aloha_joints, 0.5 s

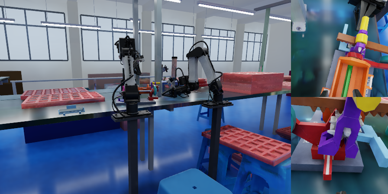R joints 23 117 23 75 -47 -19, 286 -55 56, 31 93 -21, 95 -30 9, 0. L joints -14 124 126 -92 42 75, 375 105 212, -16 -65 -75, -98 3 18, 25. Camera -882 649 288, 89 -42 -18, -43 -90 0
[-0.236, 2.173, 2.206, -1.606, 0.731, 1.307, 0.27, 0.406, 2.035, 0.403, 1.315, -0.815, -0.326, 0.00]

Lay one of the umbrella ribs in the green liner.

[-0.142, 2.068, 2.199, -1.618, 0.529, 0.953, 0.26, 0.254, 1.738, 0.427, 0.740, -0.746, -0.154, 0.20]
